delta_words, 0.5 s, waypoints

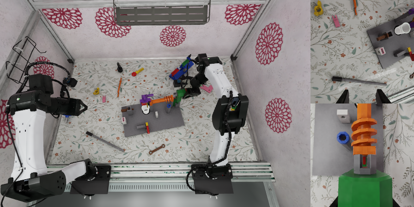R 139 761 428, -50 86 -10, -19 0 98, 44. L -334 638 294, 29 89 35, 95 -22 -22, 34. Camera 905, -1 90 44, 100 2 0

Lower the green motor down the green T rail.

R right 2 down 2 tipleft 1 close 44 L right 0 tipaway 0 open 1
